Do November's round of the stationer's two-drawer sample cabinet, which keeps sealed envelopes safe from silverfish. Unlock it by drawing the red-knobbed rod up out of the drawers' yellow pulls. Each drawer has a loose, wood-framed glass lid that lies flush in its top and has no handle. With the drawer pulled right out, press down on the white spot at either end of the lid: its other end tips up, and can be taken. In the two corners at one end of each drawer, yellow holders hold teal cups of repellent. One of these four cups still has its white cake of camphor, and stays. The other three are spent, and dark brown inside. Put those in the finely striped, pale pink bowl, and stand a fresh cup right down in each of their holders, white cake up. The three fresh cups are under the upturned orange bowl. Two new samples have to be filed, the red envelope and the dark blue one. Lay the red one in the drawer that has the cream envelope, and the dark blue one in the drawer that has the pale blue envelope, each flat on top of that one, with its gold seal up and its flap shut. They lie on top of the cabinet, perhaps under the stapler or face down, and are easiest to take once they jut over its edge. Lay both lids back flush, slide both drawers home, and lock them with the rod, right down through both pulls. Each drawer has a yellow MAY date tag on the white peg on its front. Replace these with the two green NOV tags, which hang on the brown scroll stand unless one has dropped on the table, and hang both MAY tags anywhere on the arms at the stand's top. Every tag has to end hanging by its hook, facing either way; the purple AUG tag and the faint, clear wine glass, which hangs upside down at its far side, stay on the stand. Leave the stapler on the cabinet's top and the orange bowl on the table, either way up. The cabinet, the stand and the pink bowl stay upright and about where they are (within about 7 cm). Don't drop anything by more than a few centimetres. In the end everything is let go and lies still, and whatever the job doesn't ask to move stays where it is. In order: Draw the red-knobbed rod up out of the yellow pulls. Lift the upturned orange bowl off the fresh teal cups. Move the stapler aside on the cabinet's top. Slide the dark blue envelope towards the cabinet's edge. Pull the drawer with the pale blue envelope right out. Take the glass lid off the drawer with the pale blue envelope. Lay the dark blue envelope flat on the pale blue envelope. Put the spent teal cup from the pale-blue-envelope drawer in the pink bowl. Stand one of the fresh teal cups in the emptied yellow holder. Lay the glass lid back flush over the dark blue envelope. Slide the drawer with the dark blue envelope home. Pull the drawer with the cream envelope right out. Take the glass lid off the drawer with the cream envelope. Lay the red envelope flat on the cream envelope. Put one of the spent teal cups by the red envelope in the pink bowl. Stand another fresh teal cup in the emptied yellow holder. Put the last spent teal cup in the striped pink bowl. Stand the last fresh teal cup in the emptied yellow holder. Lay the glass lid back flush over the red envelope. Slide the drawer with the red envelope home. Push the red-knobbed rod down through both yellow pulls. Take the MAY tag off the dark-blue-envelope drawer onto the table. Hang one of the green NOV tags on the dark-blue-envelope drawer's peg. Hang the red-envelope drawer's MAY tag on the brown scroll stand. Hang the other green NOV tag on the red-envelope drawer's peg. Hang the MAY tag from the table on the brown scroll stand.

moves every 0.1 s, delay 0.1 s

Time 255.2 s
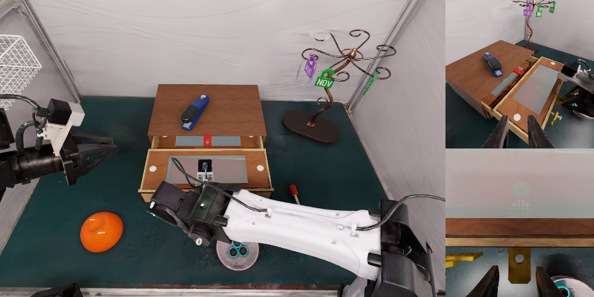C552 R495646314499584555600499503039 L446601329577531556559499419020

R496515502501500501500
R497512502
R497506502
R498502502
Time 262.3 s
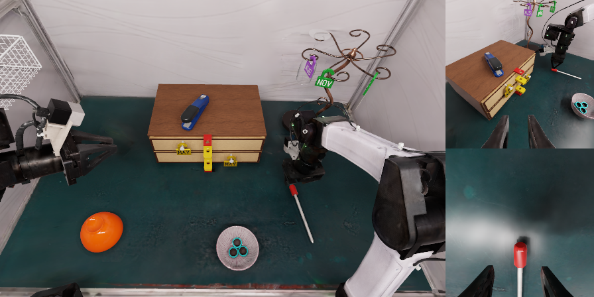C552 R562664342500600501598500517049 L446601329577531556559499420020

R503523496493500499500
R502520496493500499500
R501519495494500499500
R501515497495500499500
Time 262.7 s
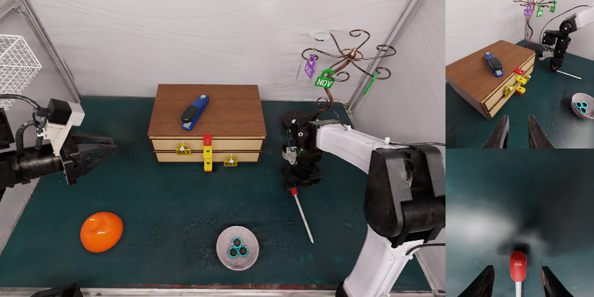C552 R563671340501600492599500517049 L446601329577531556559499420020

R500512497496500499500
R500508499
R500504500
R500504500
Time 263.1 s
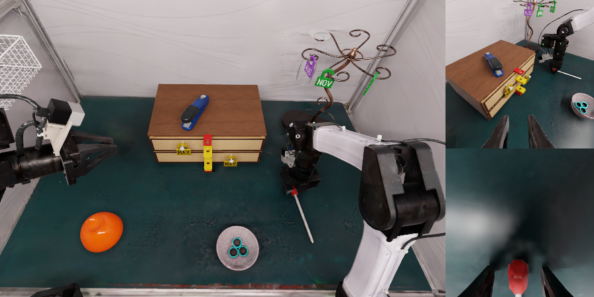C552 R563673339502599489599500517049 L446601329577531556559499420020

R500504500
R500504500
R500504500
R500504500
R500503500
R500503500
R500503499
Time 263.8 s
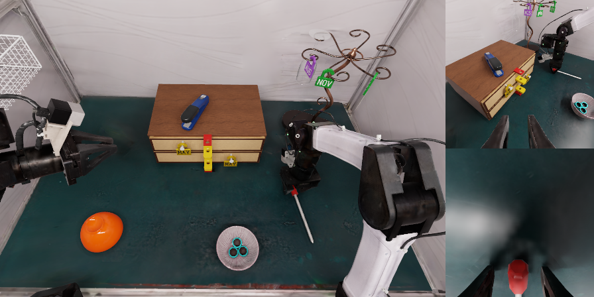C552 R563673339502599489599500517049 L446601329577531556559499420020

R500503499
R500503499
R500503499
R501503499500500500460
R501503499500500500460
R500503498499500500469
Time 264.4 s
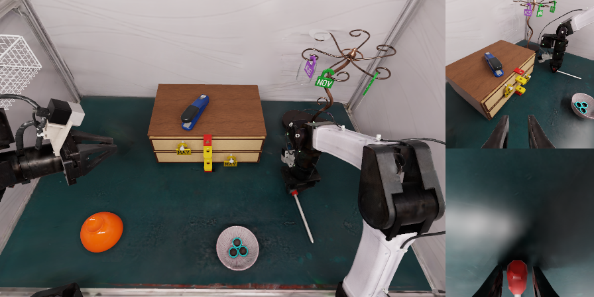C552 R563673340502599489599500517018 L446601329577531556559499420020

R500503497499500500483
R500503497499500500483
R500503498499500500483
R501493494497500500490
R501483490496500500490
R498467499501500501490
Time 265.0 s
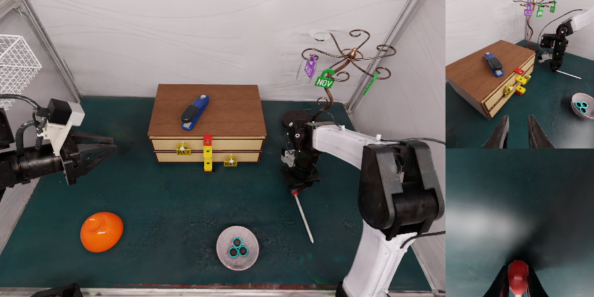C552 R563673340502599489599500517018 L446601329577531556559499420020

R496451509506499501490
R481430517520496504490
R469415517532492507490
R455404514538489509490
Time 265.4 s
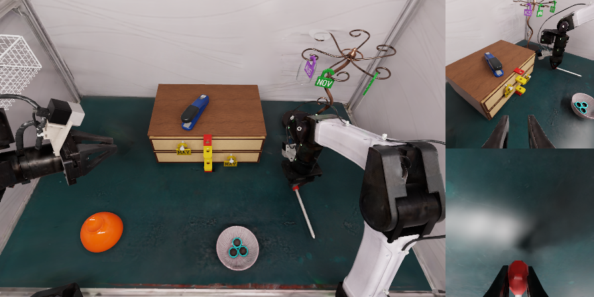C552 R560662343501600499598499520018 L446601329577531556559499420020

R446403515540489510490
R443410520538490512490
R444415522536491512490
R442409526537492514490
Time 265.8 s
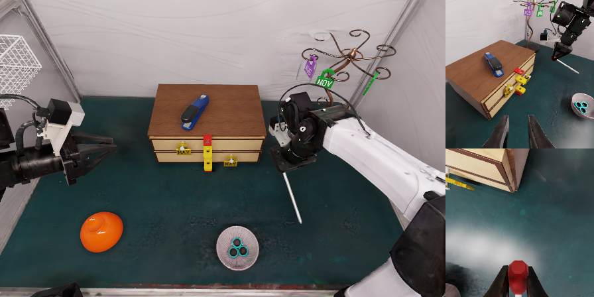C552 R542639346489595530594500534018 L446601329577531556559499420020

R441400529539493516490
R438393529541493519490
R437389528542492521490
R435385526545491525490
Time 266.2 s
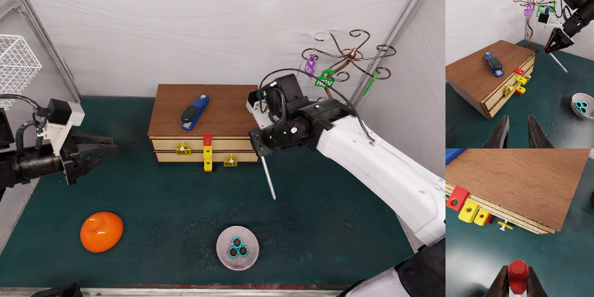C552 R522620353473580554589499545017 L446601329577531556559499420020

R433378525548490528490
R435385521548489531490
R438390517549488533490
R454418511542490529490
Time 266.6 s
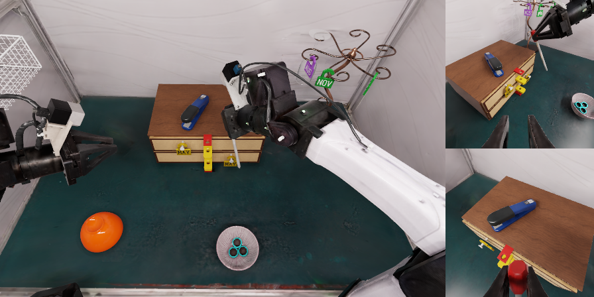C552 R503602360454553571584500554017 L446601329577531556559499420020

R468444505534491524490
R481458502525494518490
R488461500519496514490
R492457498516497512490
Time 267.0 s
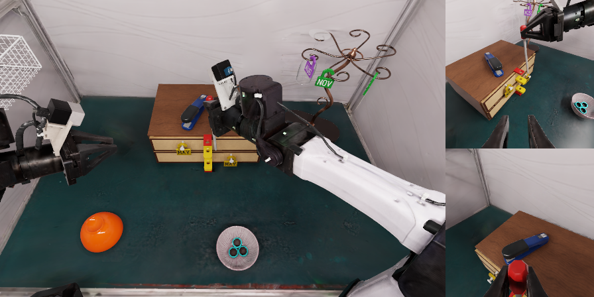C552 R494599363442528577580500560018 L446601329577531556559499420020

R495457496513497510490
R496459495511498509490
R496459494511498509490
R496459494510498509490
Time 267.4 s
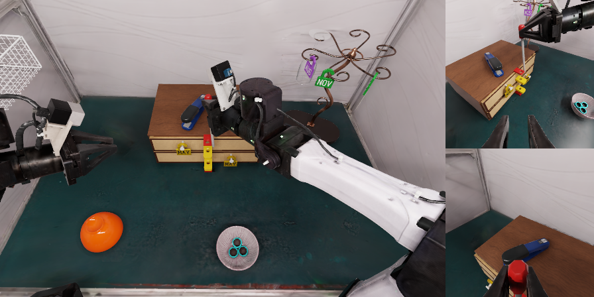C552 R493599364442526577580499560018 L446601329577531556559499420020

R496460494510498509490
R497461494509498509490
R497462494509498509490
R497465494508498508490
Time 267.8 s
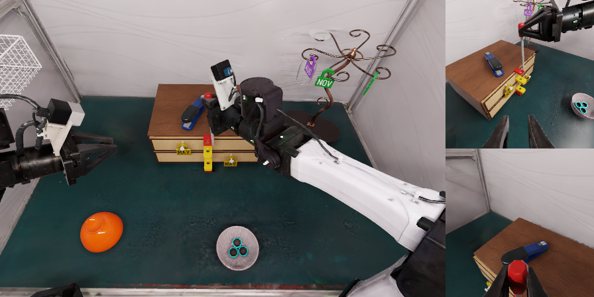C552 R493597364442523578580498560018 L446601329577531556559499420020

R497469494506498507490
R498480495504498504490
R504498502
R506512506497503496490
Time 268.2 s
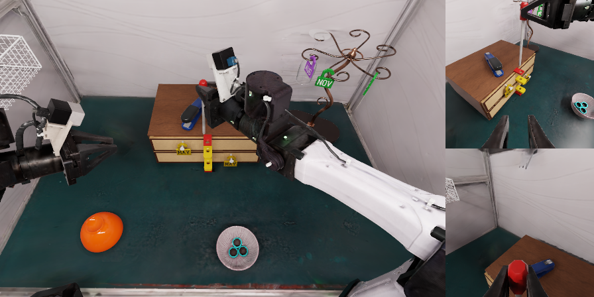C552 R491585361436509577577501564017 L446601329577531556559499420020

R506517506496503495490
R505516505496503495490
R503515504496502496490
R503512504497502497490
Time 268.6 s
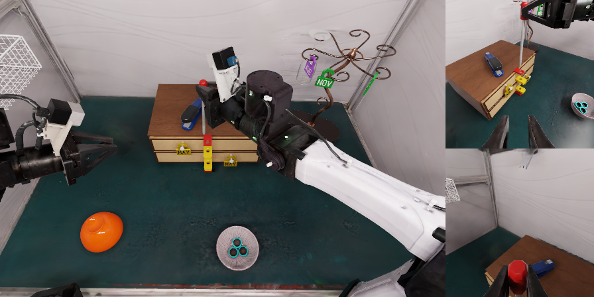C552 R491587361437512576577501564018 L446601329577531556559499420020

R503509504498502498490
R502506504
R502505504
R500504503
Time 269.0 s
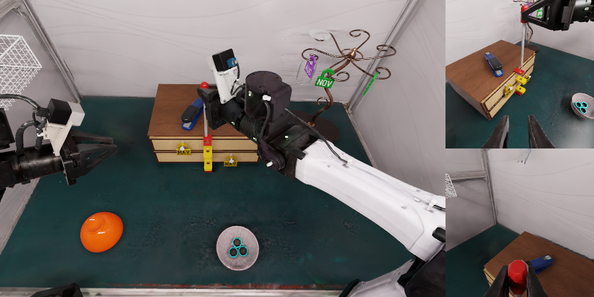C552 R491588361438513577578501563018 L446601329577531556559499420020

R499504502
R499503501
hold
hold
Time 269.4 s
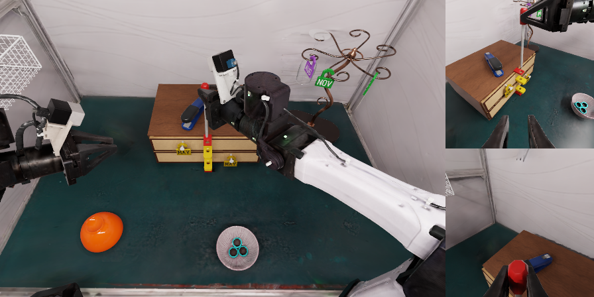C552 R491589362438514577578500562018 L446601329577531556559499420020

hold
R500501500501500501508
R500503501502500501500
R501508502
R501512502
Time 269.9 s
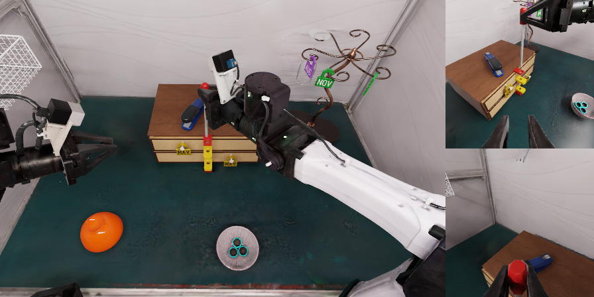C552 R492589362438513578578500562018 L446601329577531556559499420020

R500514501502500501500
R499513501
R499514500502499502500
R499515500502499502500
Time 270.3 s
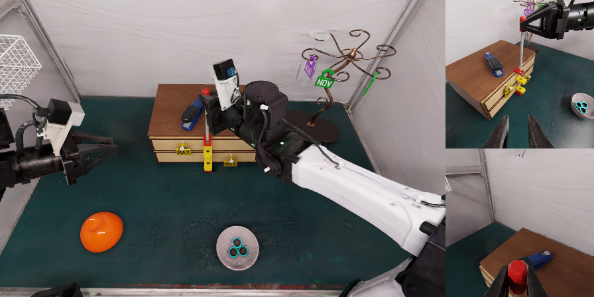C552 R492594362439513578579500562018 L446601329577531556559499420020

R499520500
R498524500
R498522500
R499517499
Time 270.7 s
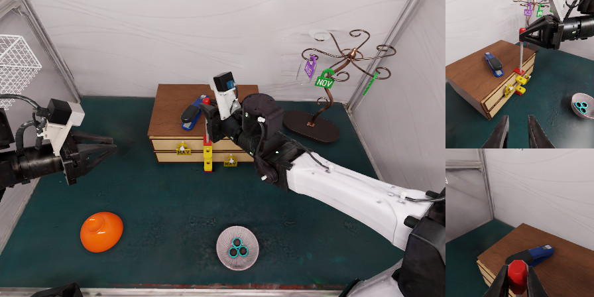C552 R492603362439514578579500562018 L446601329577531556559499420020

R499510499503499503500
R499506499503499503500
R498514499503499502500
R498522499
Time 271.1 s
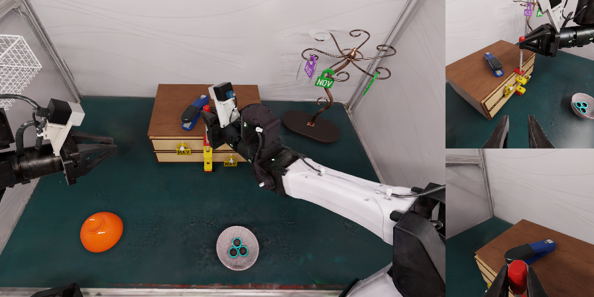C552 R492607362439513578579500562018 L446601329577531556559499420020

R499527500
R499527499500499501500
R499518499
R500512499501499502500
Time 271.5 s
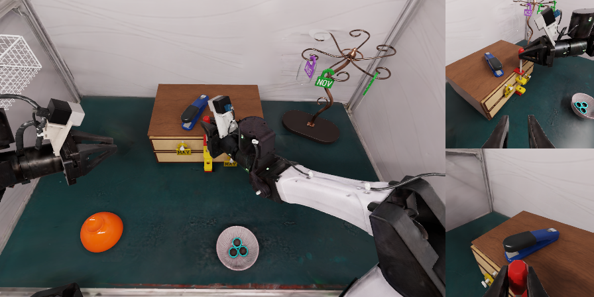C552 R492616362439515578579500562018 L446601329577531556559499420020

R500506499
R500503498
R499501498
R499500498
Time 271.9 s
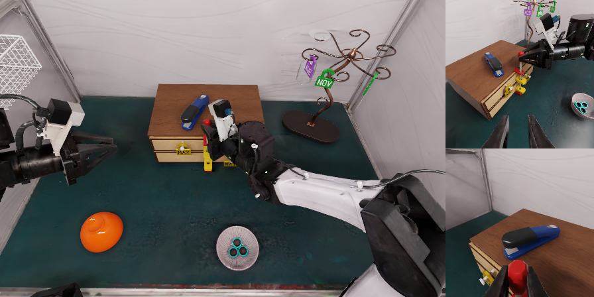C552 R492618362439514578579500562018 L446601329577531556559499420020

R499500498
R499500498
hold
hold
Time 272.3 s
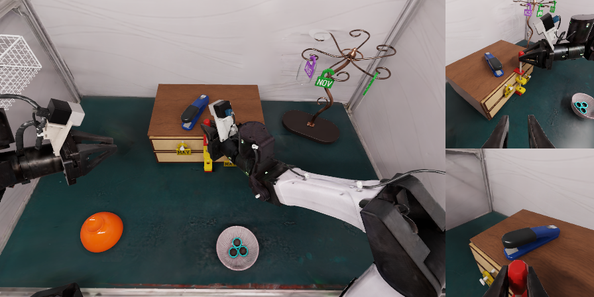C552 R492618362439513578579500562018 L446601329577531556559499420020

hold
hold
hold
hold
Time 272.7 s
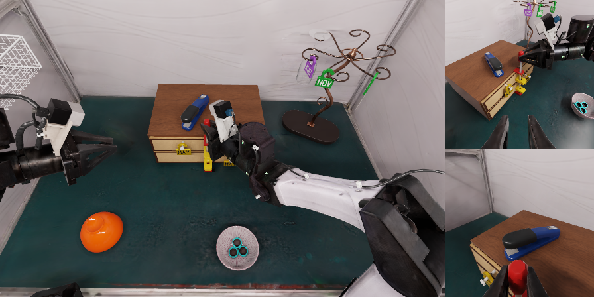C552 R492618362438512578578500562018 L446601329577531556559499420020

R500502500
R500503500501500498500
R500505500503500496500
R500508500503500496500
R500510500503500497500
R500511500
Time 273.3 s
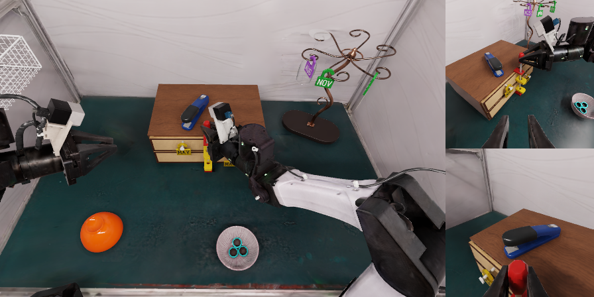C552 R492621362438513578578499562018 L446601329577531556559499420020

R500511500
R500511501
R500512501
R500514501
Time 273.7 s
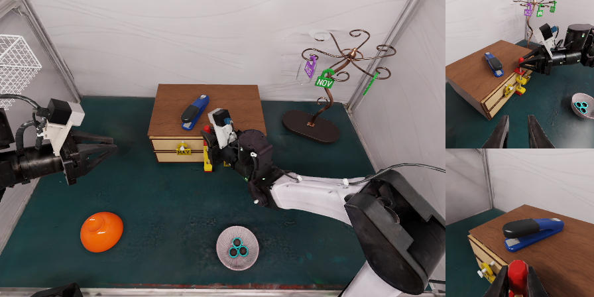C552 R492626362438513577578498563018 L446601329577531556559499420020

R500514501
R500513500
R501513500501501499500
R501506501
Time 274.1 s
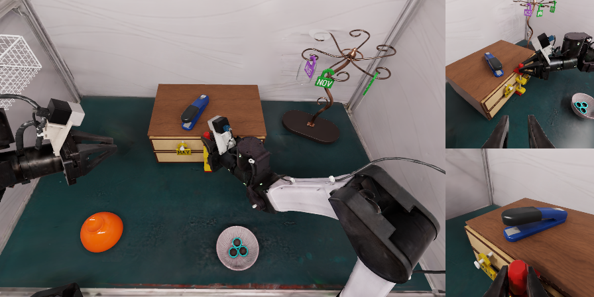C552 R492631362438513577578498563018 L446601329577531556559499420020

R501503501
R501503501
R501503501
R501503501
R501503500
R501503500
R501503501
R501503501
R501503501
R501503500
R501503501
R501503501
R502503501500501498526 L498502502499498501500
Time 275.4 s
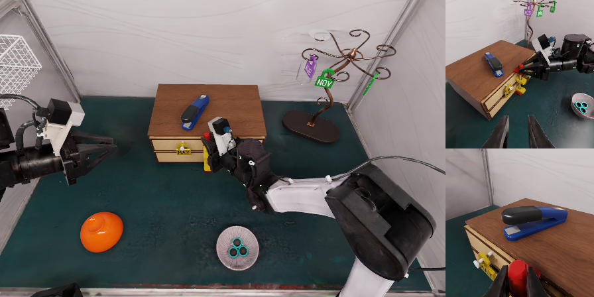C552 R492631362438512577578498563018 L446601329577531556559499420020

R501503501500501498526 L496504504498496502500
R500502500499500500515 L495512507494489505539
R498499498 L494521509491482509539
R498498498 L508533508488476512520
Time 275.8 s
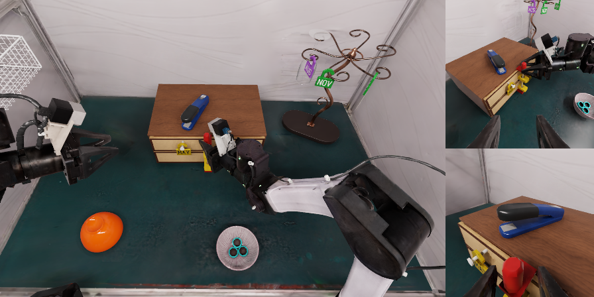C552 R493633363440514579579495561043 L445602331572536560564499423058

R498498498 L520545506487470514500
R498498498 L533551509490466512500
R498498498 L534550516494461510500
R504496492 L535548525500457506500
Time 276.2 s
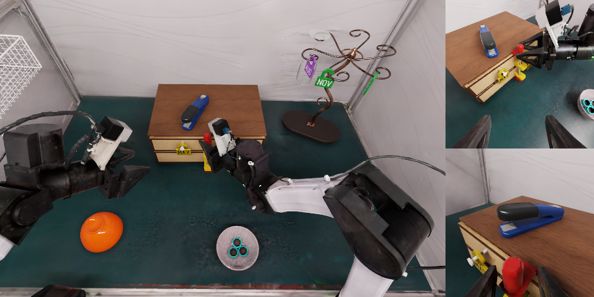C552 R493633363440514579579496561043 L463618326557554562574500432058

R510495487499499500500 L535544532506455503500
R520490481499503499515 L536541537511455499500
R527478479500506499515 L537539539515456496500
R535452489504514502508 L538533540520459493500
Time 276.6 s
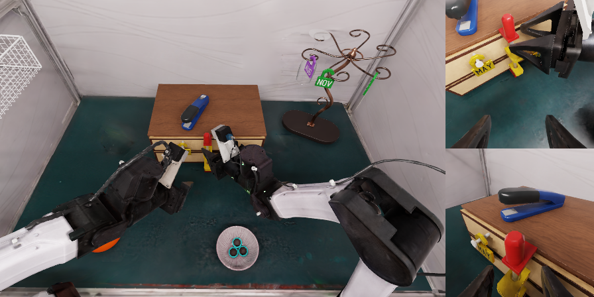C552 R497635357441519578579496561057 L482640331531560574589509455058

R541435500506521503500 L541527541524462490500
R553432510508527504500 L546519543526466486500
R564438515507531504500 L550514544528469483500
R575452519507533504500 L543510539525474483500
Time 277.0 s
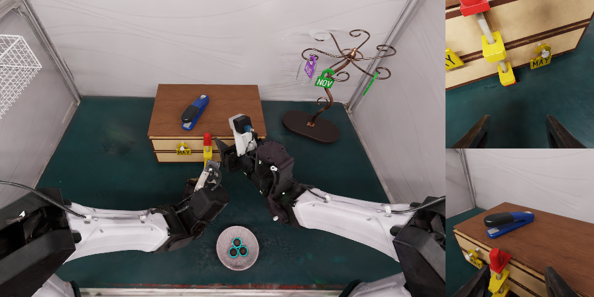C552 R510617356457511590590496544057 L500657340510546588597513482058

R584462522506534503500 L535510532522478485500
R588473521506534503500 L520504523517483489500
R588479518505533503500 L512501516513487492500
R586485515505532503500 L502497508509490495500
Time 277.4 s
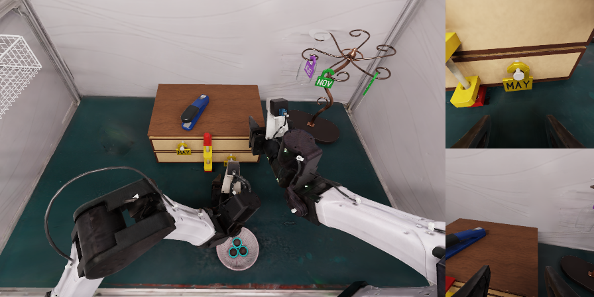C552 R536609364489506599599496511057 L512663349502531595600504497058

R585485513505531503500 L497497504506493497500
R574481510506527503500 L495499501504494499500
R563477508507523503500 L494501499502495500500
R544475505507517503500 L494503499502495501500
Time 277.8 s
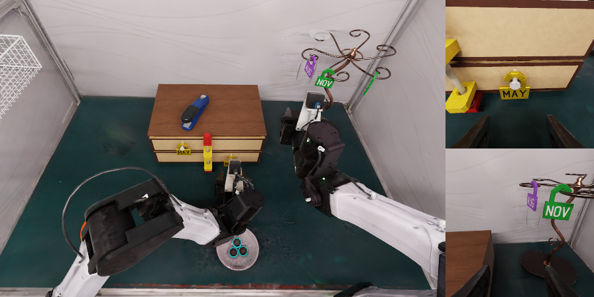C552 R560609368518506598598496482057 L512661350500528596600500500058

R530474504507512502500 L495503499502496501500
R516476503507508502500 L496504499501497501500
R510480502506505502500 L497503499
R506483501505503501500
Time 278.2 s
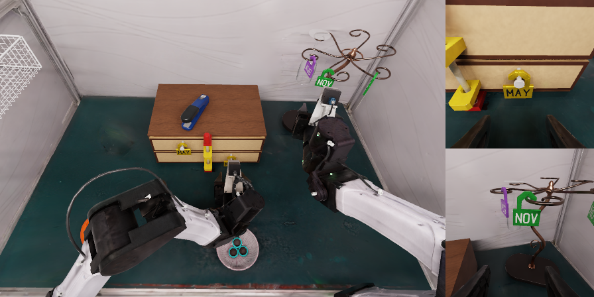C552 R566606369526504597597497474057 L511662350497526596600501503058

R505484502505503501500
R505483502505503501500
R505484502505503501500
R504486501504502501500
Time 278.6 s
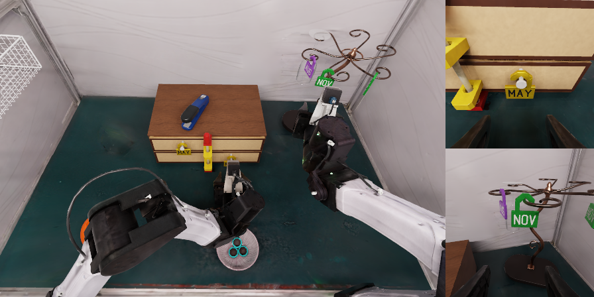C552 R567604369527502596596498473057 L511662350496526596600501504058

R503491500503501501500
R501496500
R501498500
hold
